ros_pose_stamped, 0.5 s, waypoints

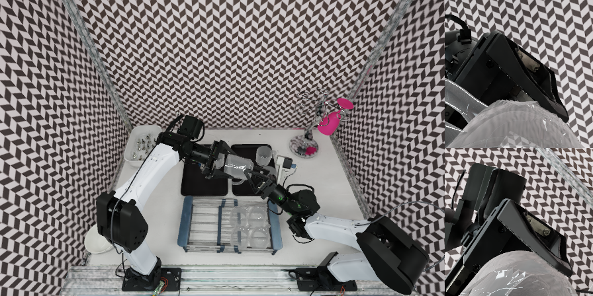R 270 -32 302, 54 76 36, 72 -20 -67, 66. L 285 23 302, -18 -92 -34, 94 -26 21, 73. Camera -112 52 887, 63 0 -78, 0 -100 0
right_pose: {position: {x: 0.2700, y: -0.0318, z: 0.3025}, orientation: {x: -0.566, y: -0.046, z: -0.527, w: 0.632}}
right_gripper: {position: 0.0662}
left_pose: {position: {x: 0.2848, y: 0.0228, z: 0.3017}, orientation: {x: 0.686, y: 0.445, z: -0.400, w: 0.414}}
left_gripper: {position: 0.0734}

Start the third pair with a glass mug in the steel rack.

right_pose: {position: {x: 0.2653, y: -0.0363, z: 0.3012}, orientation: {x: -0.567, y: -0.056, z: -0.522, w: 0.634}}
right_gripper: {position: 0.0247}
left_pose: {position: {x: 0.2821, y: 0.0350, z: 0.2985}, orientation: {x: 0.683, y: 0.453, z: -0.410, w: 0.401}}
left_gripper: {position: 0.0914}
